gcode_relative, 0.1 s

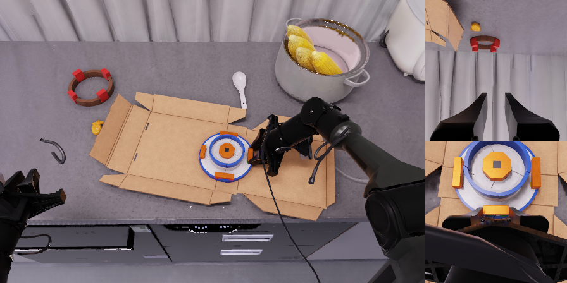R 361 -125 37, 7 50 -86, 99 -14 0, 37. L 231 339 203, 91 16 -39, -17 98 0, 20. Camera -8 -2 711, 52 -2 -85, -3 -100 0

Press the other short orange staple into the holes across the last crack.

T1 G91 G1 X0.0 Y0.0 Z0.0 A0.0 B0.0 C0.0 S0.0
T2 G91 G1 X0.0 Y0.0 Z0.0 A0.0 B0.0 C0.0 S19.2
